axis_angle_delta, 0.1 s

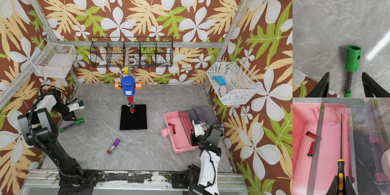R 238 -350 89, 70 11 -71, 18 -98 3, 12. L 357 436 75, 16 -14 -98, -83 -56 -6, 55. Camera -127 -66 871, 64 1 -77, 2 -100 0

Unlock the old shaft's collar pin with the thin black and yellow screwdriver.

right position: -0.3 0.3 -0.2; rotation: 0.73 0.68 0.04 1.4; gripper: 2.6
left position: -0.6 -0.6 -1.7; rotation: -0.28 0.67 -0.69 3.7; gripper: 5.4
